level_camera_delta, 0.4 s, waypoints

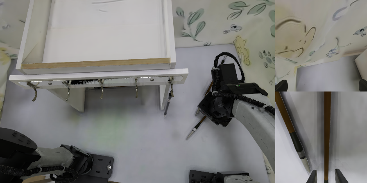R 202 686 148, -3 100 5, 75 5 -66, 25. L -472 406 289, 10 55 83, 99 3 -14, 94. Camera 721, -7 94 32, 100 7 0

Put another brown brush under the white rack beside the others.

R503525504492503497501 L500500500
